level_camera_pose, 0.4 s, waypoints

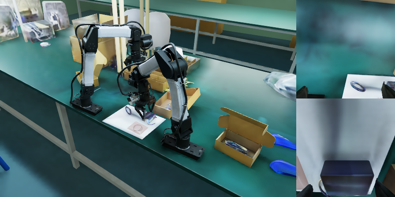R -8 743 985, 12 99 -10, 53 2 84, 76. L -73 609 1237, 1 100 4, 87 1 -49, 91. Camera 785, 0 55 84, 100 0 0
R498686496512599490553502584076 L482652559501600504587501451091

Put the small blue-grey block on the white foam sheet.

R508670503507599490552505585076 L482652559501600504587501451092
